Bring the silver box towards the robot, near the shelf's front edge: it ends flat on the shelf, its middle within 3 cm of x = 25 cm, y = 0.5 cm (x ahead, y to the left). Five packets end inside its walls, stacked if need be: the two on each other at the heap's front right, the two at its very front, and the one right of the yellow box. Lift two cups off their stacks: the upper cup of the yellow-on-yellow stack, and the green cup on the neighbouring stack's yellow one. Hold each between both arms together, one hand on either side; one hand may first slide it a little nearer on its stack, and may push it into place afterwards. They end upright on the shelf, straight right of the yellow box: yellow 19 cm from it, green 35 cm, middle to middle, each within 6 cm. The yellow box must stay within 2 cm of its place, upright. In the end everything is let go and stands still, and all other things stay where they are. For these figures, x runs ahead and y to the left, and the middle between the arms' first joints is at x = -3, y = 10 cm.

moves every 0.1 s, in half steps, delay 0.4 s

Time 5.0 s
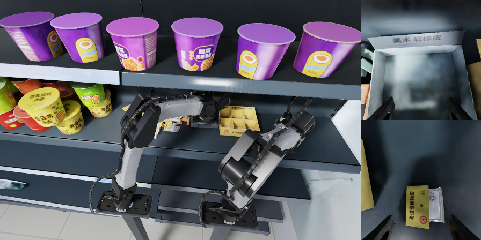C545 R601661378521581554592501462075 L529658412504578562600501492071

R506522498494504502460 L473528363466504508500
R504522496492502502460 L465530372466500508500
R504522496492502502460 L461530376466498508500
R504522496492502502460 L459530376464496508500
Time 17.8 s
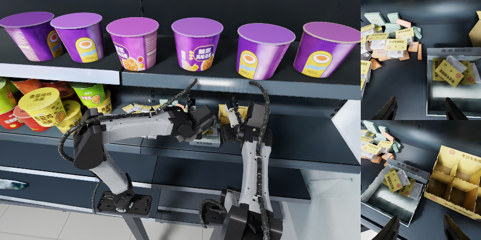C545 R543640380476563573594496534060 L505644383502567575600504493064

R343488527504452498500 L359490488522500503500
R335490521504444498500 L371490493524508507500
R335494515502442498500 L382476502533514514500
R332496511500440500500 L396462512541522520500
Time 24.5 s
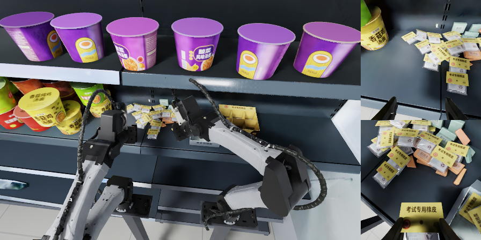C545 R501647382470574560589500545044 L450640378499557582600503500064

R615510482500566494490 L544550540484506495500
R579510488500544494490 L517544527490500499500
R552508493502528494490 L501542512490498501500
R520502501502512494490 L492520498494498504500
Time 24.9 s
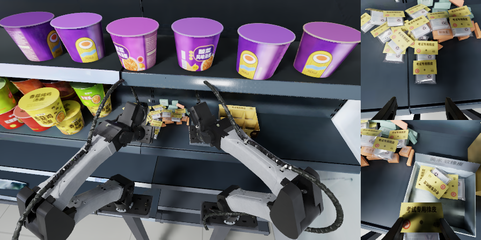C545 R522647379496574567600499507044 L467648380514574566598499480064

R500494508504502496490 L486500497498498506500
R501494510 L488498497
R503492510504502496490 L488498497
R502490508506504498490 L488498495
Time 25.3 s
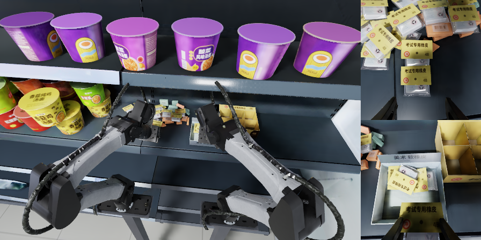C545 R532648378509574566599500487044 L470654384515578560598498479064

R502490508506504498490 L488498497
R502490508506504498490 L490498497
R502490508506502498490 L492498496
R502490508506502498490 L492498496
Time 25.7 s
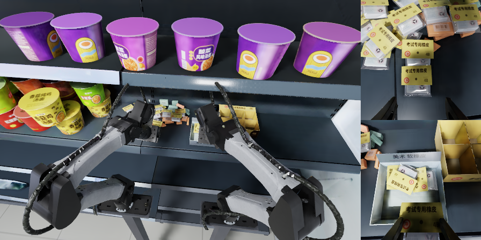C545 R532648378509575566599499487044 L470655384515578560598498479064

R502490508506502498490 L492498496
R502490508506504498490 L492498496
R502490508506504498490 L492498496
R502490508506504498490 L492498498
R502490508506502498490 L494498498
R502490508506502498490 L498496500
R502490508506502498490 L498496500
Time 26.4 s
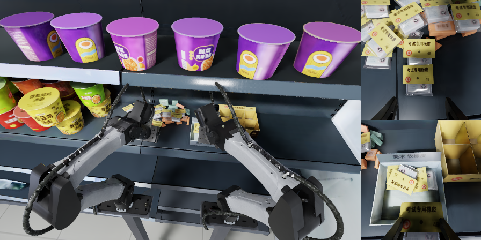C545 R532648378509575566599499487044 L469655384514579560598499479064

R502490508504504498490 L500496500
R502492506504504498490
R504490506504504498490 L500496500
R504490506506502498490
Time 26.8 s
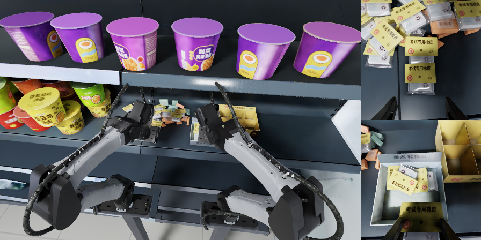C545 R532648378509575566599500487044 L469655383513579560598500480064

R504490506506504498490 L500496500
R504490506506504498490
R504490506506504498490
R504490506506504498490
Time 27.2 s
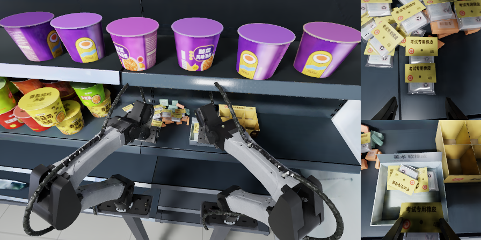C545 R531648378509575566599499487044 L468655383512579560598500480064

R504490506506504498490
R504490506
R506490506
R504492506
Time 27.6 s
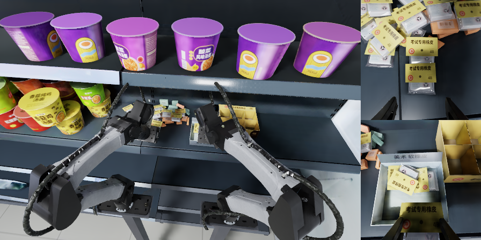C545 R531648378509575566599499487044 L468655383512579560598500480064

R504492506
R503522520494494500490 L505520518500500498500
R500554534484486503490 L510540536498502496500
R504570534478488503490 L512550543
R501576524478488503490 L514562539
R497562510484492503490 L513554523496504498500
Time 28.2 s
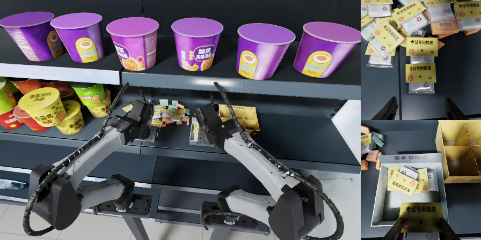C545 R531648378509574566599499487044 L468654383512579560598500480064

R498542506490496503490 L509540514
R498524502 L506526508500502496460
R498516498496500498490 L504524502498502496460
R503504486498502496514 L502524498496502498460
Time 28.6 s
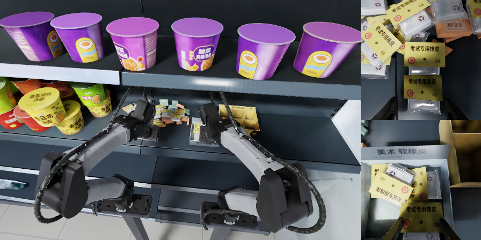C545 R533658383507581558599499489044 L469661389511581558598501481064

R513494477498506492511 L502524496494502498460
R514470469506508492510 L502524496494502498460
R518446465512510491500 L502524496494502498490
R522426461517504489500 L497486484500500500490
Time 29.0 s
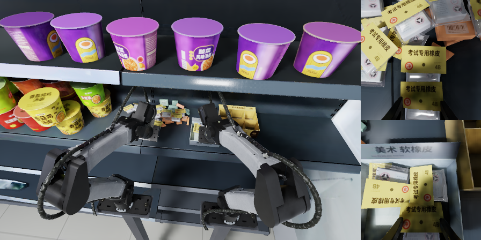C545 R532660384506582557599500490045 L469662390512579560598500480047

R526414461521500487500 L490450472504496502490
R530434470522486493505 L488420467512492499490
R531458482520474499505 L490400470518486497490
R560468497526464495514 L513430479512482497490
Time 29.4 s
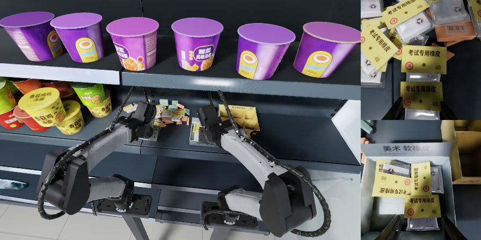C545 R532654380507579561599499490055 L469662391512579560598500480047

R577472508534454490512 L535464486502478500490
R597472513536454490518 L578496492500476498490
R601466519538454490513 L606510496500474498490
R583470520530460492514 L628514493502476496490
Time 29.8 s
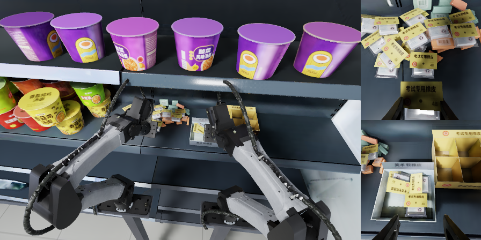C545 R538642377504568573600502493062 L469647387512573568598501481047

R567470518528466492508 L632508495506474496490
R533472514520472495507 L630504495506476494490
R523470509516486495500 L626502495506478496490
R500476506510490495500 L606506496504482498490
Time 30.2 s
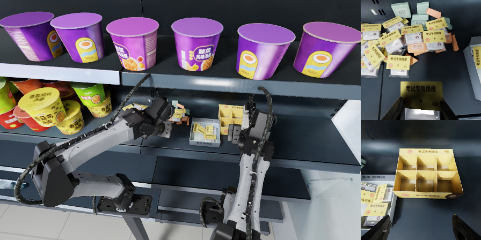C545 R563638376508556582600499491084 L486645384511573567598502481047

R490488501504494500500 L588510495504486500490
R488490499 L550510497502488502490
R492492498 L526508499502492504490
R492494498 L502510502500494502490
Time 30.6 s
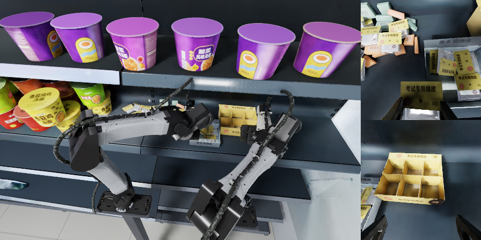C545 R573638377502553585600500497092 L512646382509573568599502484047

R492496498 L494512502498496502490
R492496498 L492514502
R494496498 L492514502
R494496498 L492514502
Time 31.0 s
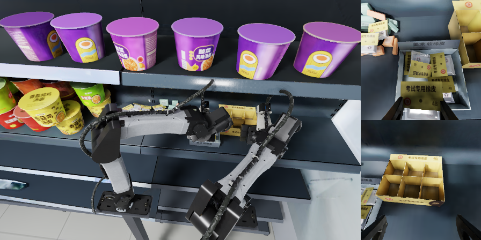C545 R572637377502552586600500497092 L523646381509572568599500486047

R492496498 L492514502
R492496500 L492514500
R492496500 L492514502
R494496498 L492514502
R494496498 L492514502
R494496498 L492514500
R492496500 L492514502
R492496500 L494514500
R492496500 L494514500
R494496498 L494514500
R494496498 L494514500
R494496500 L494514500
R494496500 L494514500
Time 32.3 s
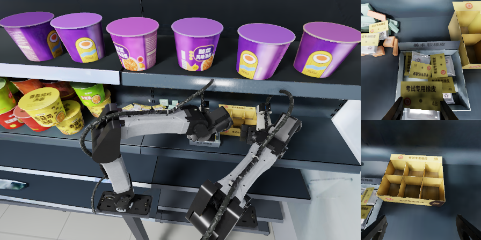C545 R572637377502552586600500498092 L523646381509572568599500487047

R496496500 L494512498
R496494500 L496512498
R496496500 L496512498
R494494500 L496512498
R494494500 L496512498
R496494500 L496510498
R496496500 L496512498
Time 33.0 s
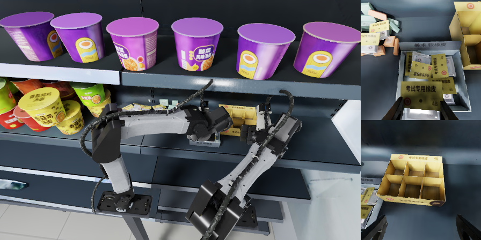C545 R572637377502552586600500498092 L522646381509573568599500488047

R496496500 L498510498
R494494498 L498508500
R494494500 L498508500
R496496500 L498508500
R496496500 L500540504488502503490
R496496500 L504572508476506503490
R496494500 L505586510472506504490
R496494500 L508582506472506504490
R496494500 L506564492478504501490
R496496500 L501550484480498499490
R496498498 L490544456480500507490
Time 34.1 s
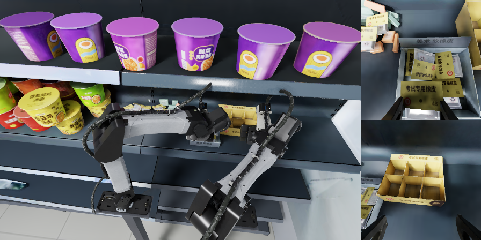C545 R572637377502552586600500498092 L521652383506576564599501489047

R496498498 L480538435479500511490
L482536433479502513490
L484532435479504513490
L487532449479506513490
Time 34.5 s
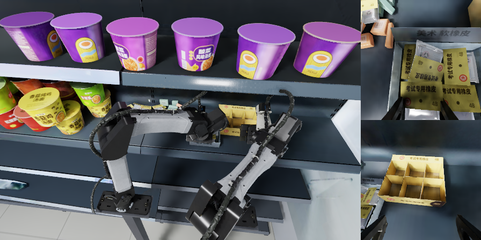C545 R572636377501551586600500499092 L521658385506580560600499491047

L494532462479508511490
L492516472487506511514
L491498480497504510511
L487468479506502508510
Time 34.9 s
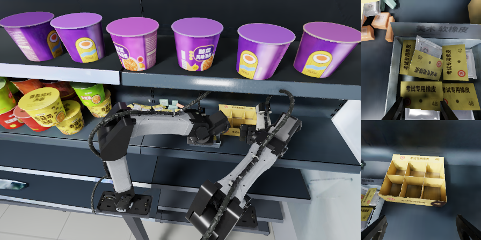C545 R571636377501551586600500499092 L521658382506580560600498493047

L487442475514504505500
R476492509508496502500 L470424470524504507500
R451486519514494503500 L456412470534502506500
R402474533526480507500 L427414488538494504494
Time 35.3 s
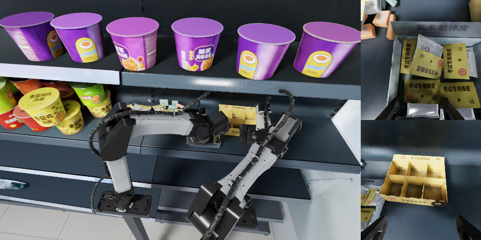C545 R571636377500551586600500499092 L521658381505580559600499493058

R370474543533474512500 L400428505538486506494
R351476552535468518500 L361442522540478508487
R347470558537468520500 L340444533545476510490
R347466560539468522500 L326444533546474507484
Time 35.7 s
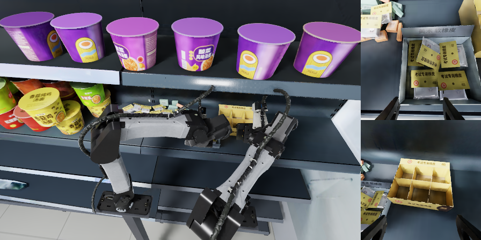C545 R565633379495547588600499506092 L519649375505574567599502490056

R343456559543468522500 L327438531548476505488
R341438557547464523500 L335436527546478507483
R337422555553462525500 L339440525545480512489
R330422549550454527500 L355442526543488512484
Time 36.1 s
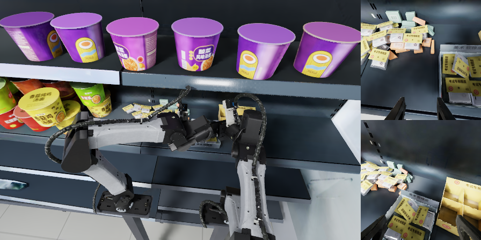C545 R535630384465531589593502536092 L498642378497561579600504500040

R320424538548442529500 L369444527543498512489
R322430540538440530500 L377430529547502515485
R324428540532436532500 L385418530553506519491
R328438541526436533500 L384418534549504525500
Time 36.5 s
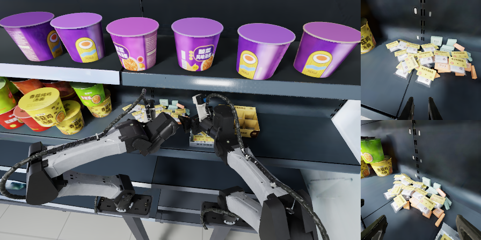C545 R504628391438515577578502562092 L469635382485543589599501516018

R332460543518436529500 L382418538546504530500
R334480543511438523500 L378412533546498534500
R336490543507438522500 L377406527550496535500
R340504547499446512500 L392402536548496533500
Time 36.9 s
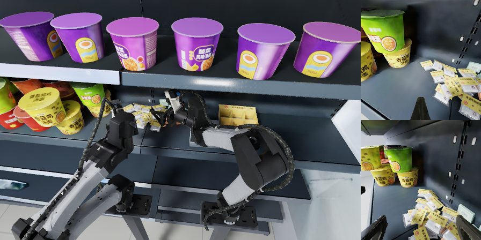C545 R475627401416503554554502584092 L439629384466522591594499535000

R345522552488452505500 L400392541548494531500
R370520547488470495500 L427406562535502526500
R392518544487484487500 L446420573525508521500
R433514528489494489500 L471424558521510517500
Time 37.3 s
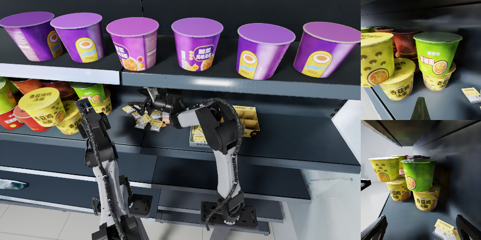C545 R446625412403491524524501597092 L408624385444506583583501556000

R459510520494500494500 L490430537517508515500
R487522519494506496500 L507442512515506511500
R501528526494510498500 L512460503512504507500
R501532524492510498500 L514466503510504505500
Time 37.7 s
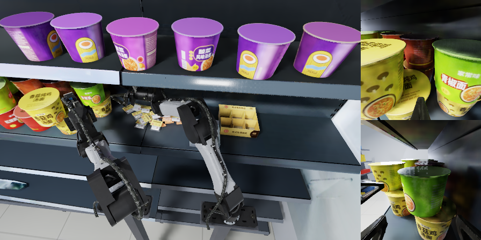C545 R426621420401489506506499600092 L392625395440502580580500560000

R501530522494510498500 L514466503510504507500
R497530518494510498500 L512466501510504507500
R497530518494510498500 L510468501510504507500
R497530518494510498500 L510468501510504507500
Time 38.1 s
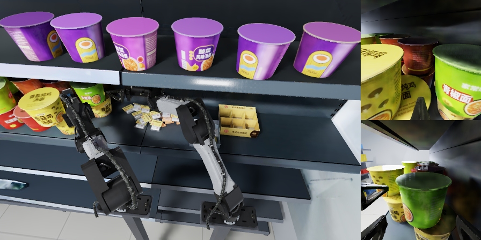C545 R424618421401488505505498600092 L391623397440500580580500560000

R499532518494508498500 L510466501510504507500
R499530518494508498500 L512466501510504507500
R499530518494508498500 L510468501508504508500
R497530516494508498500 L510468501508504508500
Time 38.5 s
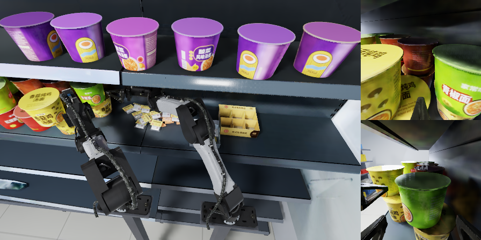C545 R424618421401488505506498600092 L391623397440500580580500560000

R497532516494508498500 L510468501508504508500
R497530516494508498500 L512466501508506508500
R497530516494508498500 L512468501508506508500
R497530516494508498500 L510470501508504508500
R499530518494508498500 L510474503508504506500
R499530518494508498500 L508474504508504506500
R499532516494508498500 L508474504508504506500
R497530514494506498500 L508474504508504506500
R497530512494506498500 L508474504506504506500
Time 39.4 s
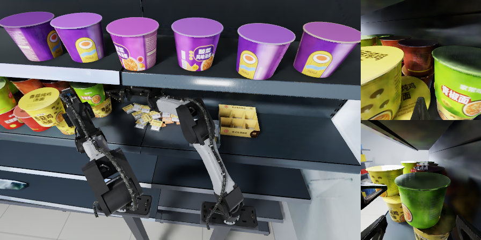C545 R424618421401488506506498600092 L391622397440499580580500560000

R497532512494506498500 L508476504506504506500
R499530512494506498500 L508476504506504506500
R499532514494506498500 L508476504506504506500
R499532512494506496500 L508476504506504506500
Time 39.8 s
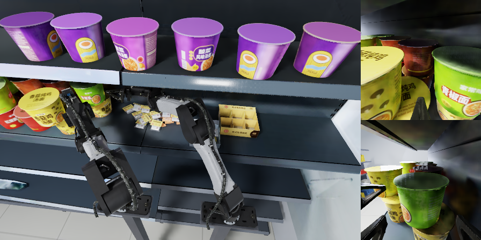C545 R424618421401488507507498600092 L391622397440499580580499560000

R499532512494504496500 L508476504506504506500
R499532512494504498500 L508476504506504506500
R497532512494504496500 L506478502506504506500
R497532510494504496500 L504482502504502504500
R497530510494504498500 L502486502
R497532510494504498500 L502490502
R497530510494504498500 L500492502
R499532512494504496500 L502494502
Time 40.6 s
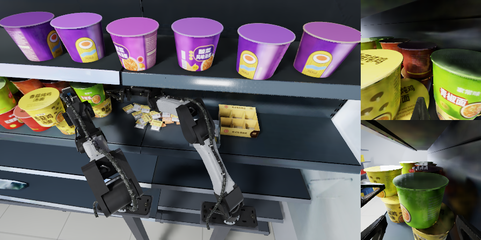C545 R424618422401488507507498600092 L392620397441496581581500559000

R499530512494504498500 L500494502
R497532512494504498500 L500494500
R497530510494504498500 L500494500
R497530510494504498500 L500494500
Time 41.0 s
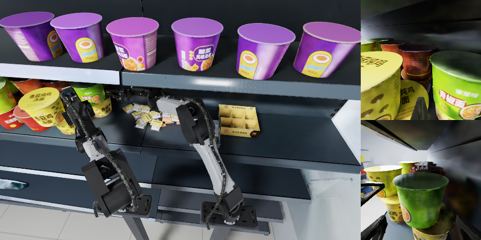C545 R424618422401488507507498600092 L392620397441496581581500559000

R499528510494504498500 L500496502
R499528510494504498500
R487532521492506496500 L489488515502500502500
R474536529492506494500 L477480527506498504500
R464530530492506494500 L464482546504498504500
R459522526492508494500 L459488554
R459516514494506496500 L459496554
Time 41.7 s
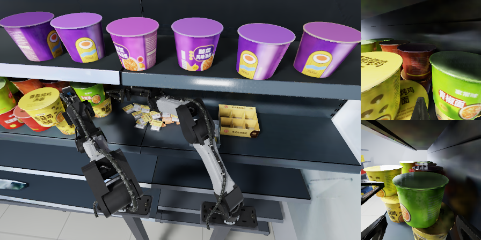C545 R424618422401488507507499600092 L392619397441495581581500559000

R458510506496504498500 L463492550502496502500
R464516506496504498500 L472492546
R472522510494504496500 L480496543502498502500
R483524511494504496500 L494500542502506502500
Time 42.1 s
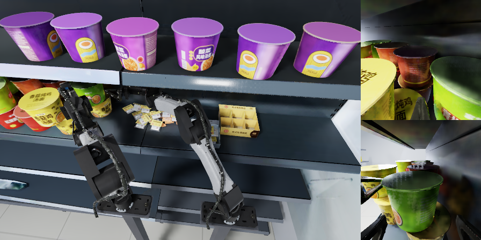C545 R420619426401489509509500600092 L387618405442495581581500558000

R486524509494504496500 L504502544500514500500
R490522507496504496500 L510502544500520500500
R490522505496504498500 L516502545500526500500
R490520505 L520504539500528498500
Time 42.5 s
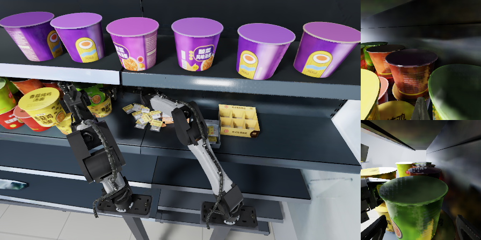C545 R416617425401489508508499600092 L384618413442494581582499558000

R490520505 L520506535498526498500
R486520495498500498500 L521506525498524498500
R481520485498498498500 L523508521498522498500
R477522477498494498500 L521510517498518498500
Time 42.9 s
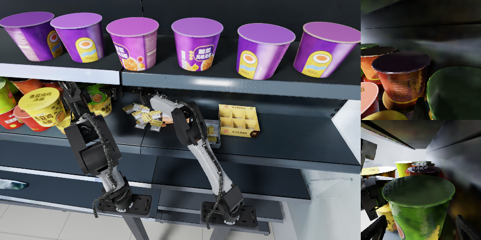C545 R415618425401490508508500600092 L384617418448493585586500552000

R472522467498490498500 L523510519498518498500
R472524467498490496500 L519510517498514498500
R472524467498490496500 L517510515498512498500
R472522467498490498500 L515510515498512498500
